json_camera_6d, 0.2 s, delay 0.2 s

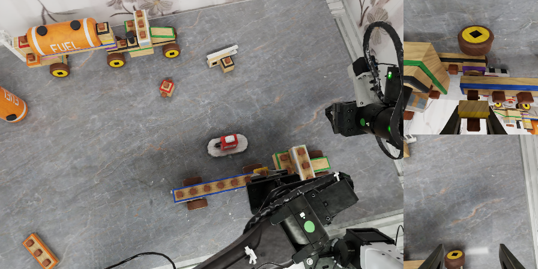R 318 -55 642, -8 -25 97, 99 -16 4, 65. L 135 92 630, -6 -26 97, -98 22 0, 30. Camera 759, 0 -27 -96
{"right": {"position": [0.318, -0.055, 0.642], "rotation": [-0.140, -0.957, -0.255, 0.987, -0.155, 0.041], "gripper": 0.065}, "left": {"position": [0.135, 0.092, 0.630], "rotation": [0.210, 0.942, 0.262, -0.976, 0.218, -0.002], "gripper": 0.030}}

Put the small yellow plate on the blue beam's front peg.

{"right": {"position": [0.318, -0.055, 0.641], "rotation": [-0.140, -0.956, -0.256, 0.987, -0.156, 0.041], "gripper": 0.065}, "left": {"position": [0.136, 0.094, 0.637], "rotation": [0.205, 0.943, 0.261, -0.976, 0.216, -0.011], "gripper": 0.000}}
